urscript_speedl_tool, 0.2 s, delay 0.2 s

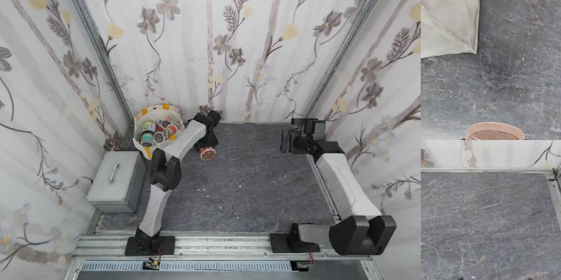R 373 649 495, 1 67 74, 100 -1 0, 74. L -10 752 559, -11 92 36, 90 -6 42, 64. Camera 882, 1 77 64, 100 -2 0

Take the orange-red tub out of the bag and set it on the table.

speedl(in_tool([0.000, 0.000, 0.000, 0.00, 0.00, 0.00]), a=5) # right
rq_move(0) # right
speedl(in_tool([-0.065, 0.020, 0.103, 0.10, -0.18, 0.02]), a=5) # left
rq_move(82) # left
